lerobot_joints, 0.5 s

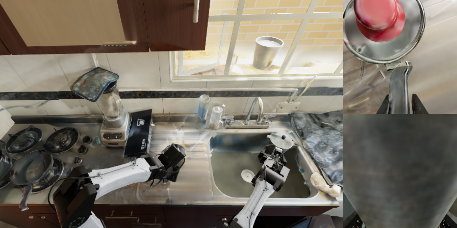R joints -42 171 90 82 -11 0, 476 -633 109, 85 -52 0, -52 -85 -1, 93. L joints -51 94 63 -35 -13 -27, 270 -27 273, 43 -17 -89, -36 -93 0, 28. Camera -116 -62 1043, 70 4 -71, 2 -100 -3
{"right_j1.pos": -42.5, "right_j2.pos": 171.3, "right_j3.pos": 89.7, "right_j4.pos": 82.0, "right_j5.pos": -11.1, "right_j6.pos": 0.4, "right_grip.pos": 98, "left_j1.pos": -50.6, "left_j2.pos": 94.1, "left_j3.pos": 63.0, "left_j4.pos": -34.6, "left_j5.pos": -12.9, "left_j6.pos": -26.7, "left_grip.pos": 30}

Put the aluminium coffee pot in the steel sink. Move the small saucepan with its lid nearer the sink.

{"right_j1.pos": -42.5, "right_j2.pos": 171.9, "right_j3.pos": 88.7, "right_j4.pos": 84.0, "right_j5.pos": -10.7, "right_j6.pos": 0.8, "right_grip.pos": 100, "left_j1.pos": -50.4, "left_j2.pos": 94.6, "left_j3.pos": 63.3, "left_j4.pos": -34.8, "left_j5.pos": -12.8, "left_j6.pos": -26.8, "left_grip.pos": 53}
